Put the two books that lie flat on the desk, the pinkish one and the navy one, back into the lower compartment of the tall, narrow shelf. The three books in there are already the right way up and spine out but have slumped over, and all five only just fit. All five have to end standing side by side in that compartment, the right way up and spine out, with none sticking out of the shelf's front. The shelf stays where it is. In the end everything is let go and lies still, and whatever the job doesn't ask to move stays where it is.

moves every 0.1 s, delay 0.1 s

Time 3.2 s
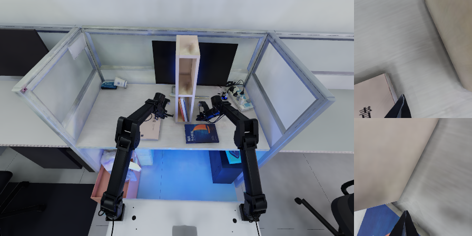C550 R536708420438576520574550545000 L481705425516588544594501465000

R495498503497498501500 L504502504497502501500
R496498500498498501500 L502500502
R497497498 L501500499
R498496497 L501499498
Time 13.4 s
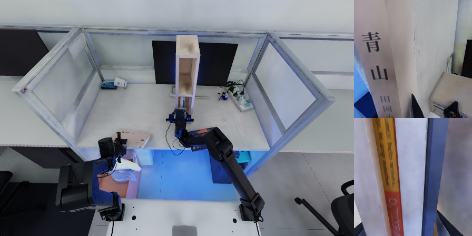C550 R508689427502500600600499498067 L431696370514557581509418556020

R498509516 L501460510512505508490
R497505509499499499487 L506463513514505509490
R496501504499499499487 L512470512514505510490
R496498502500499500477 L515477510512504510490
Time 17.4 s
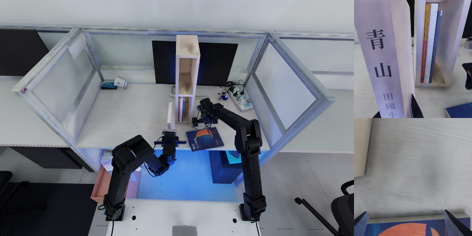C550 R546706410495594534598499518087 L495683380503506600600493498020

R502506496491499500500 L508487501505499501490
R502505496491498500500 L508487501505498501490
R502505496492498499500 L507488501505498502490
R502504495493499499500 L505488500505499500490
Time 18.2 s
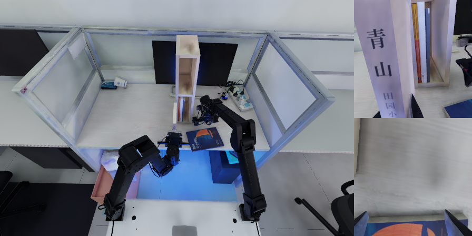C550 R547707410496597523598499520087 L500684380502504600600503498020

R500502497 L500487500504499496490
R500502497 L500486501504499496490
R499501498 L500489500503499496490
L501493500
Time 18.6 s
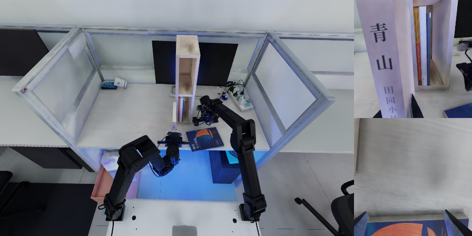C550 R547708410496597522598499520087 L499682381501502600600501499020

L501495500
L500497500
hold
hold
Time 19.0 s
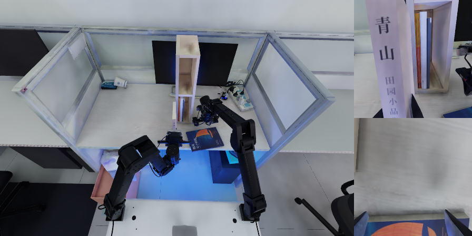C550 R547708410496597522598499520087 L500680381501500600600499499020

hold
hold
hold
hold
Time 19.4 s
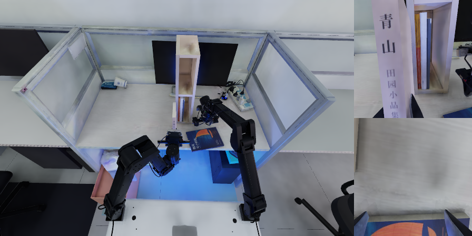C550 R547708410496598522598499520087 L500680381501500600600499499020

hold
R501510500 L500505495498500501490
R501521500 L500510490497500501490
R501519496 L501514488496500501490
R501512494 L500517488495500502490
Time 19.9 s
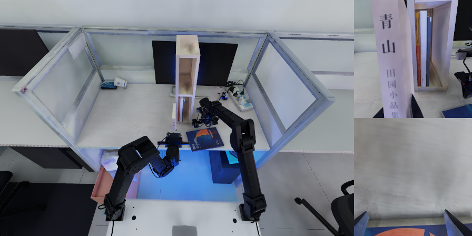C550 R547713408496598520598499520087 L500681379501501600600498499020

R502502492 L500520488495501503490
R504499490 L501521489494501503490
R505500486 L501522490494500503490
R506501484 L501524490493500504490
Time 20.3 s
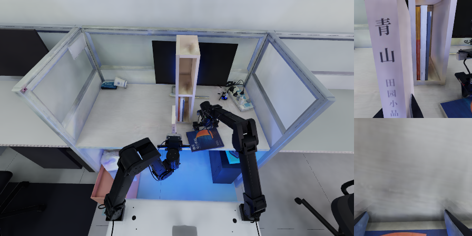C550 R548715406496597523598500520087 L499683375501503600600496499020

R507501482 L501521493494501505514
R507500482 L500518496495501505509
R508500482 L500516498496501506507
R508501482 L499516498496501506500
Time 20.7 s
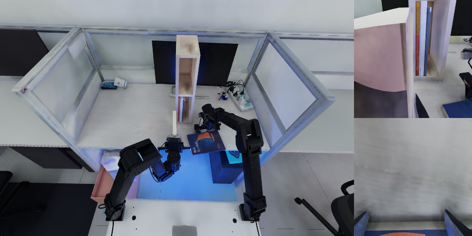C550 R550715400495597523598500519087 L500685373501505600600494499029

R506500488 L497515506496500506500
R503498494 L497513513496499506500
R504483495499498499500 L498510511497500505490
R506469493500497498500 L499510504497500505490
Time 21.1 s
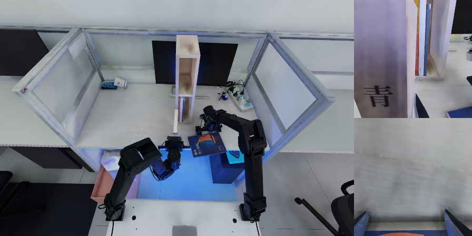C550 R552714397495597522598500519087 L500686376502506600600496499027

R506465495501497498500 L499511500497500505494
R515476492505493496500 L498511499497500505488
R526488484507488492500 L498511499497500504488
R534492481509485490496 L498511499497500504479
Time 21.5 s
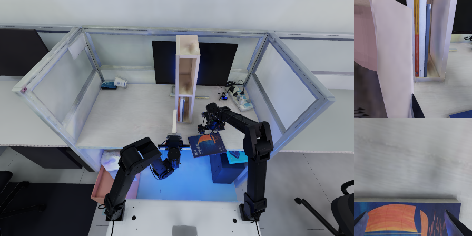C550 R555706392497597523597497525087 L500686377502506600600496498021

R533491485511484490500 L498510499497500504479
R531491486511483490495 L502503502497500503479
R530492486511483490500 L506495504497500503490
R525492485511483490495 L511490505498500502490
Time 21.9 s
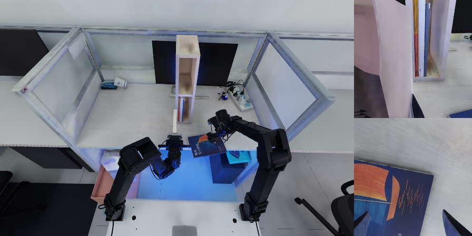C550 R568704384502595532589484542083 L501686377502507600600498499021

R520492484512483489500 L514484506
R512492484512482489493 L521484508
R507492484512481489494 L529483508502501496490
R504492484512481489492 L534483508503501494490
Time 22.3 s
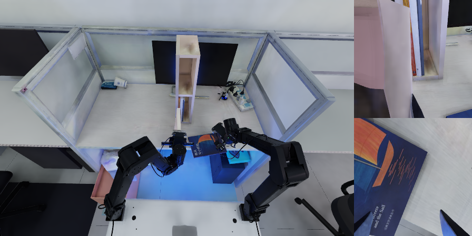C550 R575703375504590544576469557075 L506685380500512599600504499021

R503493484512482488495 L534482507503500494490
R501493484513482488493 L527481509504499494490
R500493484513482488495 L522481511504499494490
R496494486512481489494 L512482516504498494490
